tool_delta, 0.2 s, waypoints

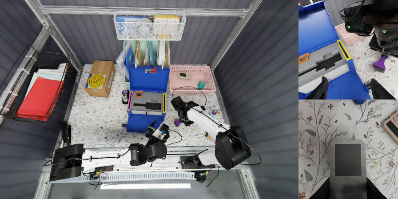R 272 786 267, 44 88 17, 37 -1 -93, 50. L 71 669 189, 37 30 88, 87 22 -44, 70. Camera 850, 1 89 46, 100 -1 0

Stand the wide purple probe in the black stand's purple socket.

R501484466508487490459 L526514509494518512501
